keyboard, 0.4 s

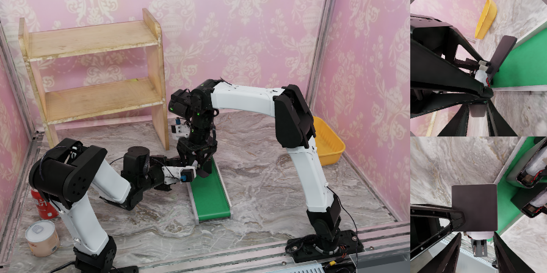R -33 717 860, -17 98 -8, 76 18 62, 55. L -78 725 869, 61 24 76, 13 91 -39, 28. Camera 852, 0 58 81, 100 0 0

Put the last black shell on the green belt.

R> d1 r1 s2 x1 L> x6
